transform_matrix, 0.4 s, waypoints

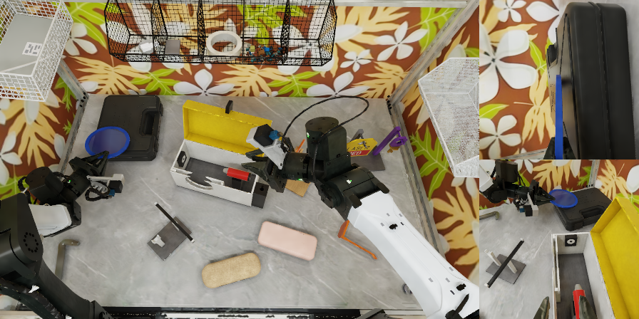R 350 -28 271, 31 85 -43, 94 -35 -1, 26. L 460 392 81, 89 -40 -20, -19 8 -98, 5. Camera 66 -2 834, 46 -1 -89, 1 -100 1
right matrix: 0.155 0.938 0.311 0.350 0.396 -0.348 0.850 -0.028 0.905 -0.009 -0.425 0.271; gripper: 0.026
left matrix: -0.408 -0.187 0.894 0.460 -0.913 0.077 -0.401 0.392 0.006 -0.979 -0.203 0.081; gripper: 0.005

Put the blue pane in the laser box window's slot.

right matrix: 0.237 0.931 0.279 0.343 0.371 -0.352 0.859 -0.035 0.898 -0.100 -0.429 0.280
left matrix: -0.412 -0.186 0.892 0.459 -0.911 0.080 -0.404 0.392 0.004 -0.979 -0.203 0.113; gripper: 0.000
